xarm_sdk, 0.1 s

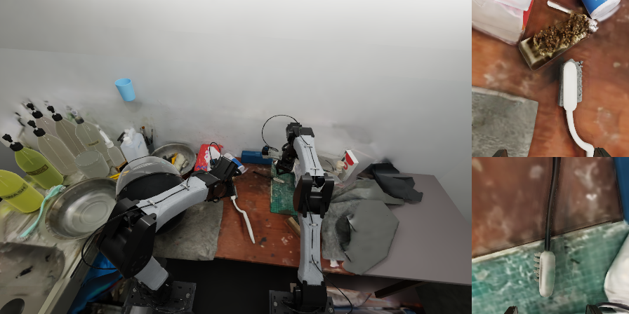R 510 -177 98, 12 17 -98, 96 -27 7, 47. L 344 71 133, 51 -5 -86, 24 -95 20, 61. Camera -119 0 837, 68 3 -73, 8 -100 3
right.set_servo_cartesian([509.9, -176.9, 98.4, 176.1, -11.4, 74.8])
right.set_gripper_position(430)
left.set_servo_cartesian([344.0, 70.8, 133.4, 166.7, -28.4, 20.6])
left.set_gripper_position(558)

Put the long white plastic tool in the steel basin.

right.set_servo_cartesian([507.6, -183.1, 91.7, 176.9, -10.5, 74.3])
right.set_gripper_position(425)
left.set_servo_cartesian([374.3, 57.9, 124.6, 173.8, -30.8, 14.2])
left.set_gripper_position(556)
